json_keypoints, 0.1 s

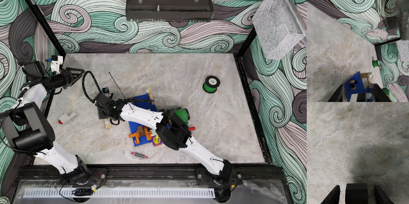R 318 248 34, 37 46 -81, 34 -88 -34, 50. L 434 338 204, 64 -70 -33, -14 -53 84, 45. Camera -90 0 890, 48 -1 -88, 0 -100 1
{"right": {"points": [273.1, 193.1, 130.4, 306.0, 278.8, 45.6, 329.9, 217.7, 21.9]}, "left": {"points": [357.5, 421.5, 243.6, 429.2, 320.9, 230.8, 438.3, 354.8, 176.8]}}

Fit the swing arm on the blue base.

{"right": {"points": [272.4, 193.3, 131.2, 312.2, 261.0, 39.4, 322.3, 235.5, 29.5]}, "left": {"points": [357.5, 421.6, 243.5, 429.2, 320.8, 230.9, 438.3, 354.9, 176.6]}}
